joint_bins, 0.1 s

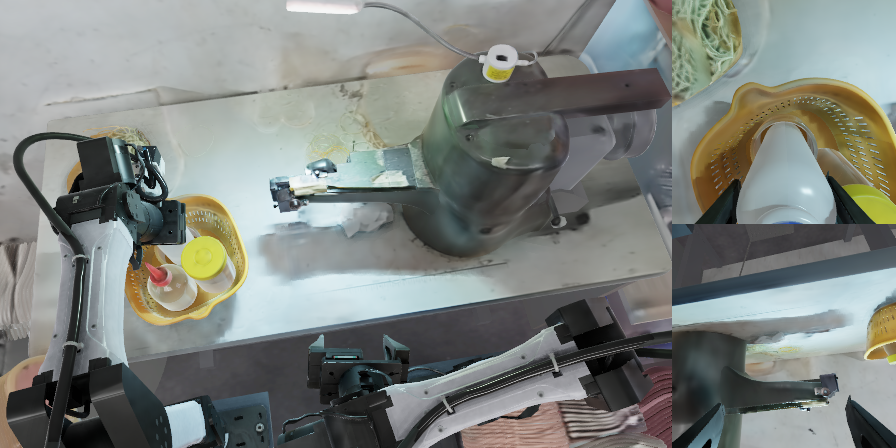R joints 99 77 60 -85 42 -66, 85 -33 165, 68 -5 -73, 15 99 8, 86. L joints 6 85 67 -53 5 13, 327 240 132, 33 -4 -94, -14 -99 0, 57. Camera -18 17 874, 38 -7 -92, -16 -99 1

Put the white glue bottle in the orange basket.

128 128 128 128 128 128 238 128 126 128 127 128 128 200
